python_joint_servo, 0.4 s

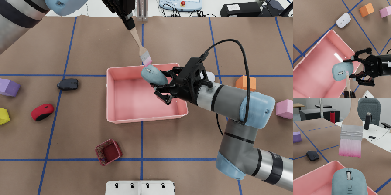R joints 26 -69 98 -23 84 22, 472 -64 208, 52 68 -51, 80 -59 4, 56. L joints -56 -152 -85 -69 -155 -5, 539 20 388, -32 -36 -88, -61 -63 48, 6. Camera 228 -18 684, 34 -1 -94, -1 -100 1
right.servo_j([0.456, -1.201, 1.704, -0.404, 1.460, 0.389])
right.gripper.move(0.056)
left.servo_j([-0.976, -2.655, -1.480, -1.211, -2.698, -0.090])
left.gripper.move(0.006)

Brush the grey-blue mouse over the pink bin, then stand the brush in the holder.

right.servo_j([0.566, -1.158, 1.546, -0.146, 1.766, 0.128])
right.gripper.move(0.016)
left.servo_j([-0.934, -2.750, -1.372, -0.944, -2.687, 0.440])
left.gripper.move(0.000)
